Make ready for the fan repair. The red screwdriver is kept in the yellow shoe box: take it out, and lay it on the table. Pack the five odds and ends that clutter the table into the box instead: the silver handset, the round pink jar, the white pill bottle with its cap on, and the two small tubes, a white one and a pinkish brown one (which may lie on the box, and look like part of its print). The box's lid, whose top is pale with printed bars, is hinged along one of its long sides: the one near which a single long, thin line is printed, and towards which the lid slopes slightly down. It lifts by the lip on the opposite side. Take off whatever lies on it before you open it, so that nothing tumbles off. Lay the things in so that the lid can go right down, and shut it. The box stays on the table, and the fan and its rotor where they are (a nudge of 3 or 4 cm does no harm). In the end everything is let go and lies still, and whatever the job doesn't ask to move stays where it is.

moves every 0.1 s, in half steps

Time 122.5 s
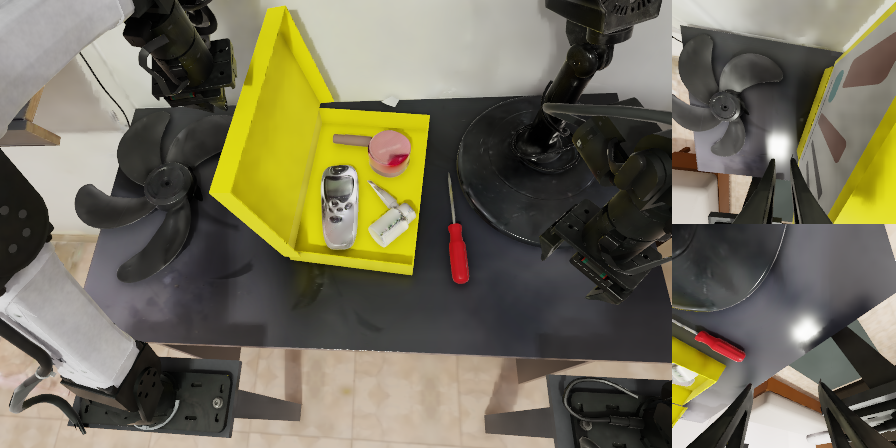C566 R560648295491599491566499425064 L446623352498598520599500514012

L512510503501506492495
L512512503501506492495
L510514503499506494495
L510514503499506494500
L510514505499506494500
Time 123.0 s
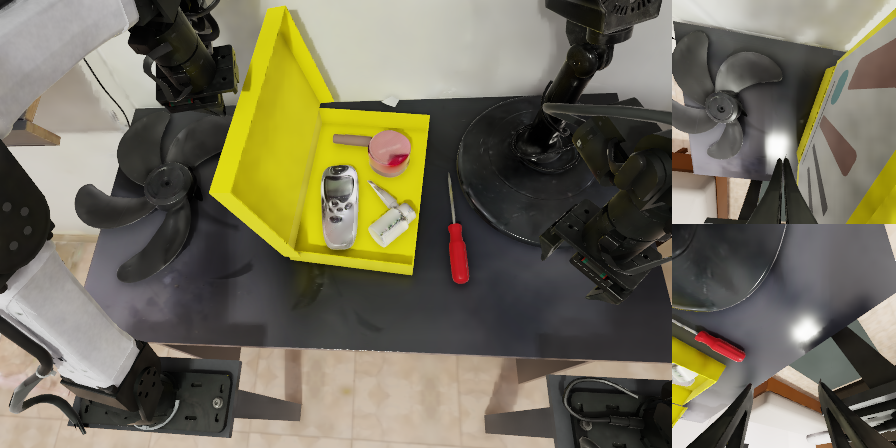C566 R560648295491599491566499425064 L446626352498598519599499514000

L510508503501506494500
L512504503501506494500
L512498501501506494500
L512496503501508494500
L512496503501506494500
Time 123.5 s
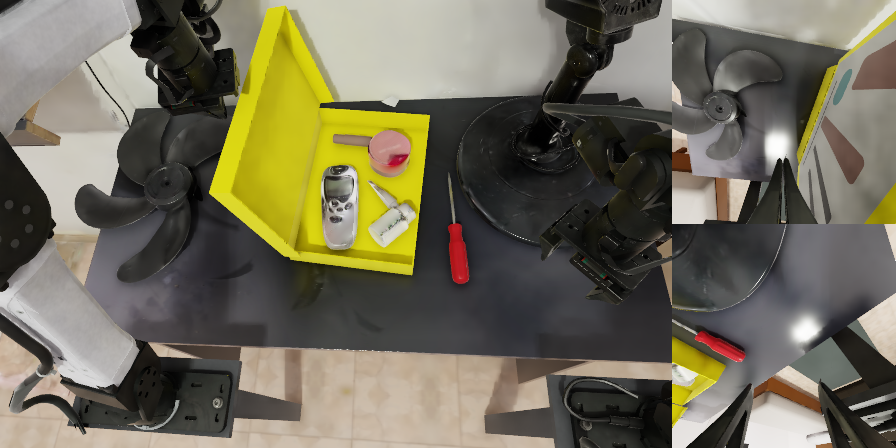C566 R560648295491599491566499425064 L446627352499598519599498514000

L512496503501506494500
L510496503503506494500
L508496505
L504496502
hold
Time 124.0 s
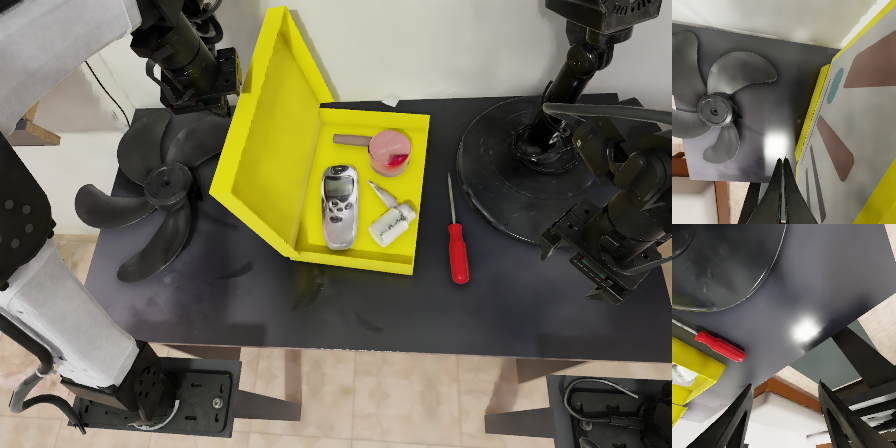C566 R560648295491599491566499425064 L447627352502598519599496511000

hold
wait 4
L527486495
L555476492498500498500
L578466488
L566468499
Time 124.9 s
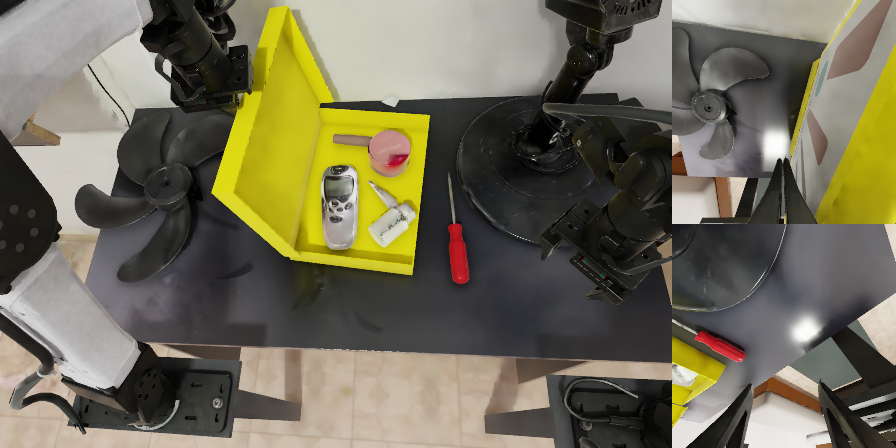C566 R560648295491599491566499425064 L454624351503598518599495509000

L570478500500496496500
L577484494498494496500
L591484492498496496500
L598490490498496496500
L598496490496494496500
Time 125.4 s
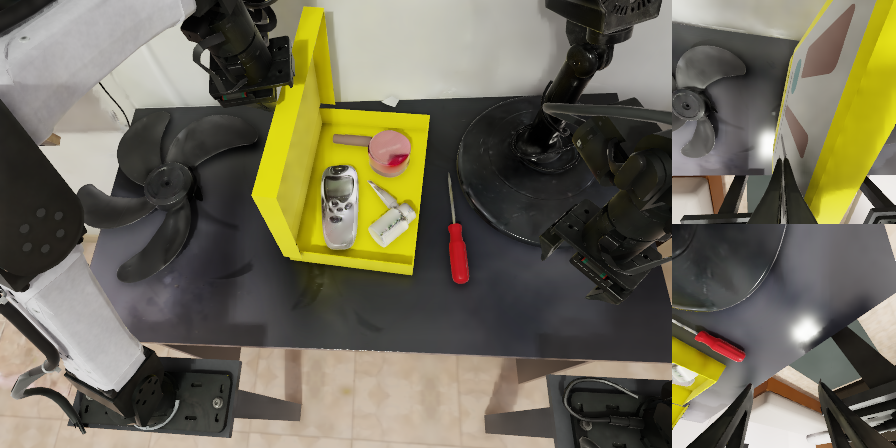C566 R560648295491599491566499425064 L468622349506598517599493508000

L598502490496492496500
L571502494498492498500
L569508491498494498500
L575514492498494498500
L592522488496496498500
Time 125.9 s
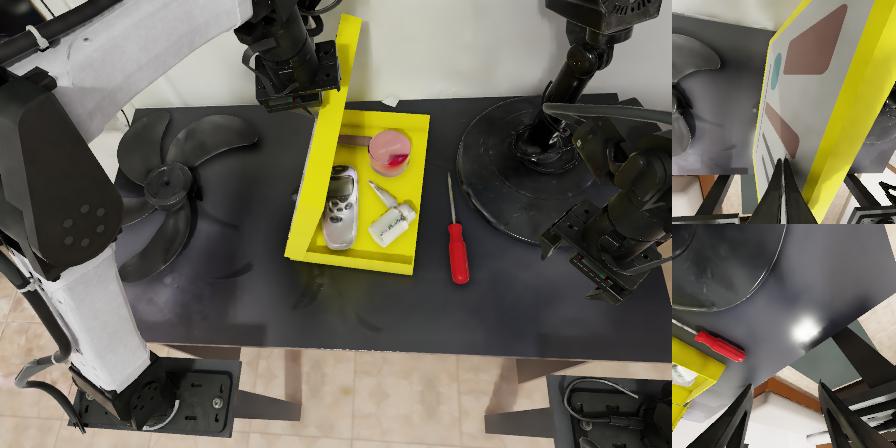C566 R560648295491599491566499425064 L482624348507599516599492509000

L571518492
L567524491
L571530494500494496500
L585540493
L567530493
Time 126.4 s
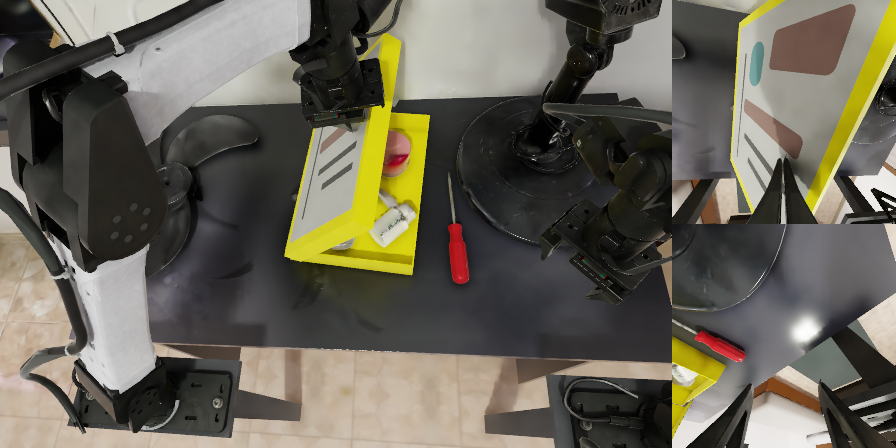C566 R560648295491599491566499425064 L495631345508599514599491510000

L561536494498496498500
L563542497
L575558496
L559544490
L551548491498498498500
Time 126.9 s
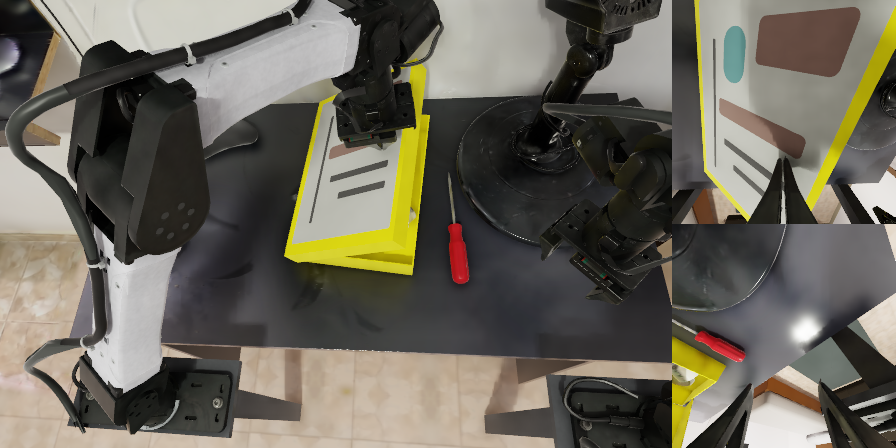C566 R560648295491599491566499425064 L504641345508599513599491510000

L551552495
L555568494
L542560484
L530560481494498503500
L526552487
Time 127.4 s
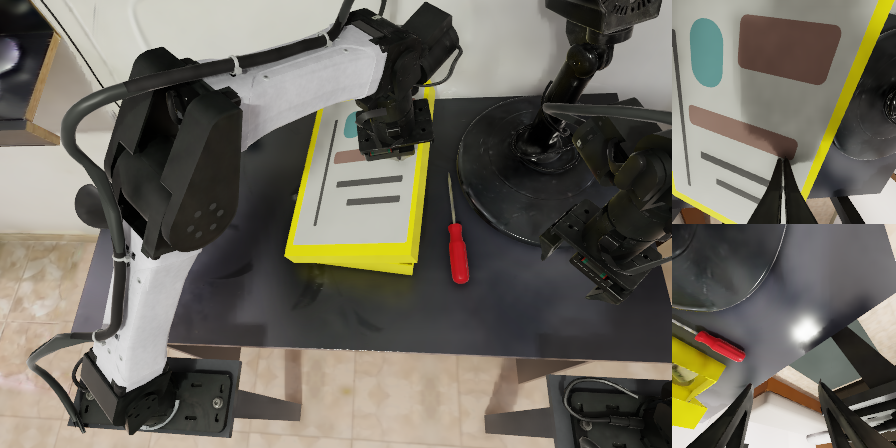C566 R560648295491599491566499425064 L510650345510599514599489510000

L523554488
L520554484
L518548482496498504500
L514540481496498504500
L510538481493500505500
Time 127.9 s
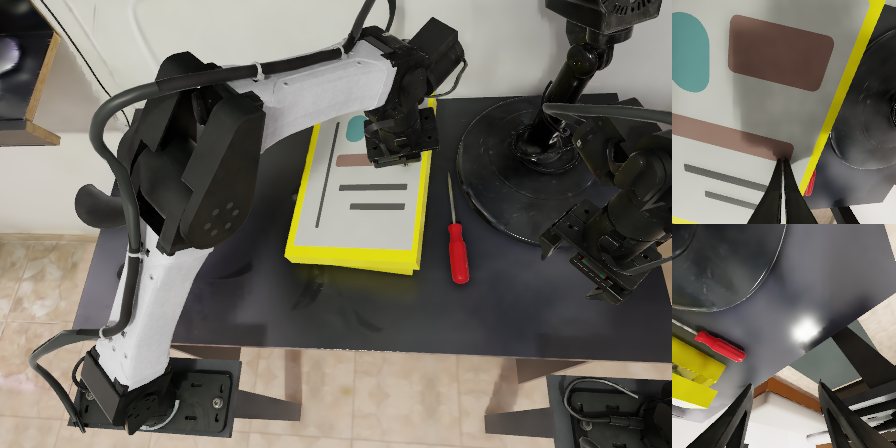C566 R560648295491599491566499425064 L513656346510598514599488511000

L510538481493500505500
L510540481496500504500
L512538483
L510536481
L508534479493500505500
